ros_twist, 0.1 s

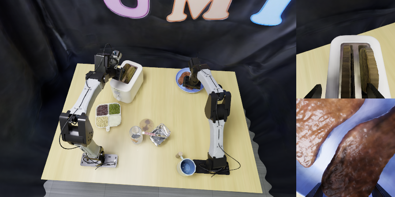R 504 -218 45, 17 -1 -99, -15 -99 -1, 66. L 472 234 237, 71 -26 -66, -35 -94 -1, 63. Camera -100 44 1002, 46 1 -89, 6 -100 1

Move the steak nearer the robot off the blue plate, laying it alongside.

right_twist: {linear: {x: 0.003, y: 0.002, z: 0.006}, angular: {x: 0.00, y: 0.00, z: 0.00}}
right_gripper: {position: 0.060}
left_twist: {linear: {x: 0.000, y: 0.000, z: 0.000}, angular: {x: 0.00, y: 0.00, z: 0.00}}
left_gripper: {position: 0.057}
